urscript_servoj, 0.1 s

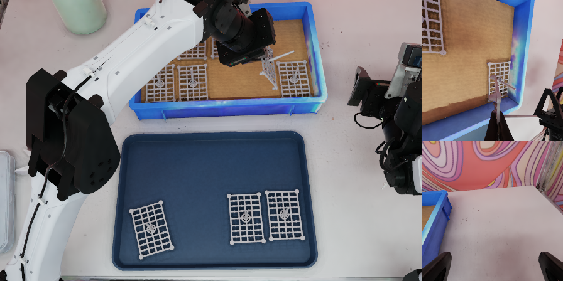R joints 2 98 26 54 8 4, 418 -313 103, 95 -11 -30, -12 -99 -3, 96. L joints -36 136 130 -52 14 -47, 446 -74 139, 26 -50 -83, 5 -85 52, 3. Camera -2 1 725, 41 3 -91, 1 -100 -3
servoj([0.0423, 1.7094, 0.4497, 0.9441, 0.1395, 0.0640]) # right
rq_move(0) # right
servoj([-0.6309, 2.3702, 2.2672, -0.9152, 0.2459, -0.8288]) # left
rq_move(247) # left

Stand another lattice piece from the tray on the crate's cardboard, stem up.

servoj([-0.6218, 2.3943, 2.2881, -0.8805, 0.2430, -0.8374]) # left
rq_move(255) # left
